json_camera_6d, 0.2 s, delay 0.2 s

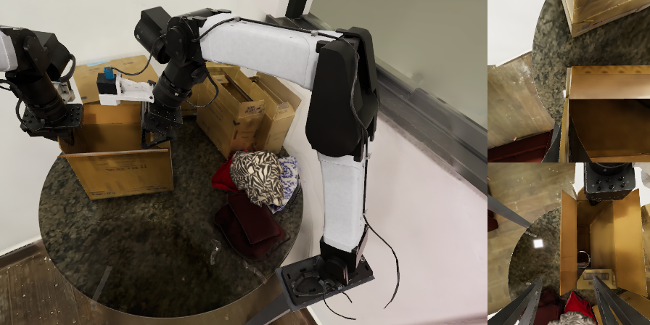R -207 -66 530, -61 60 52, -25 -77 59, 74. L -409 -51 588, -18 53 83, 96 -8 27, 3. Camera 673, 16 -63 -76
{"right": {"position": [-0.207, -0.066, 0.530], "rotation": [-0.750, -0.238, -0.617, -0.246, -0.765, 0.595], "gripper": 0.074}, "left": {"position": [-0.409, -0.051, 0.588], "rotation": [-0.208, -0.842, 0.497, 0.960, -0.080, 0.267], "gripper": 0.003}}

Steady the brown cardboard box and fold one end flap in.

{"right": {"position": [-0.208, -0.064, 0.534], "rotation": [-0.755, -0.237, -0.611, -0.247, -0.760, 0.600], "gripper": 0.074}, "left": {"position": [-0.409, -0.051, 0.588], "rotation": [-0.208, -0.842, 0.498, 0.961, -0.080, 0.267], "gripper": 0.000}}
